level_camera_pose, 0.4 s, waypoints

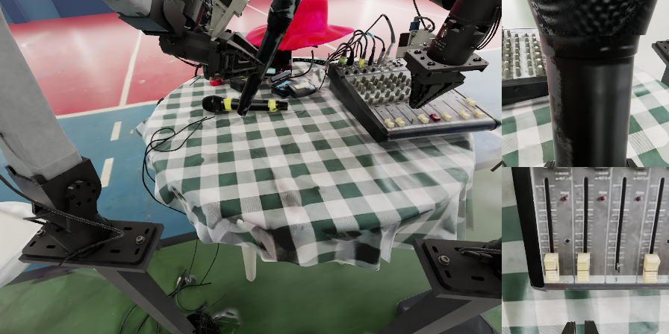R 309 224 408, -2 99 16, 100 0 10, 7. L 9 159 471, 95 24 -19, -19 -2 -98, 36. Camera 338, -3 68 73, 100 5 0
R577556352498599516600500510007 L502540368595524481481498402036

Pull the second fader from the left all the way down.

R577553353497598520599500511006 L502540368595523480480498402000
